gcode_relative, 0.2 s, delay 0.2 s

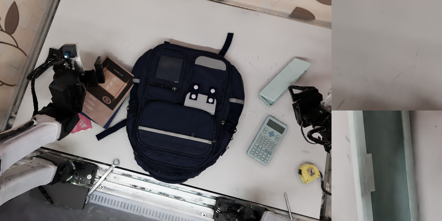R 409 -370 75, 63 23 -74, -50 -61 -62, 70. L 358 325 96, 86 26 -44, 26 -96 -6, 93. Camera 154 1 749, 16 4 -99, 24 -97 0

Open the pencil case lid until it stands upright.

T1 G91 G1 X0.0 Y-0.5 Z-0.6 A0.2 B-0.1 C0.0 S69.6
